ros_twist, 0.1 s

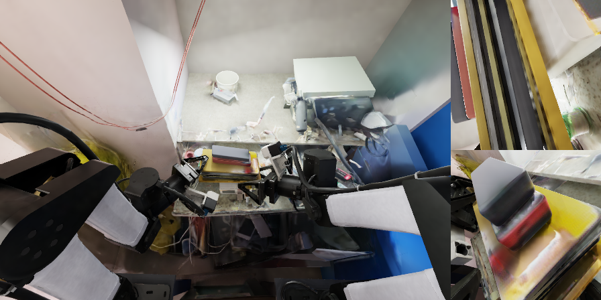R 289 -60 11, 36 85 -39, 69 -52 -50, 92. L 324 77 28, 77 -60 -24, -7 28 -96, 50. Camera 57 2 516, 55 2 -84, 2 -100 -1

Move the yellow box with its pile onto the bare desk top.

right_twist: {linear: {x: -0.001, y: 0.004, z: 0.020}, angular: {x: -0.01, y: 0.03, z: -0.02}}
right_gripper: {position: 0.092}
left_twist: {linear: {x: 0.000, y: -0.007, z: 0.020}, angular: {x: 0.00, y: -0.05, z: 0.00}}
left_gripper: {position: 0.047}
